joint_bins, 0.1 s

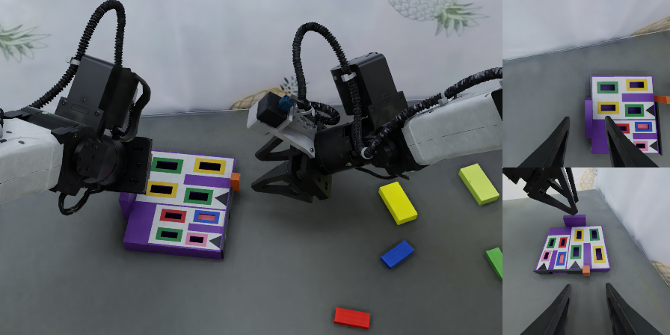R joints 26 111 55 8 -43 -35, 343 -19 61, 16 83 -54, 98 -20 -1, 47. L joints -26 91 53 -21 -8 -13, 347 164 81, 52 -10 -85, -19 -98 -1, 48. Camera -183 35 808, 58 -4 -81, -7 -100 0

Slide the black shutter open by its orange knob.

128 128 128 128 128 128 125 127 130 125 133 128 128 129
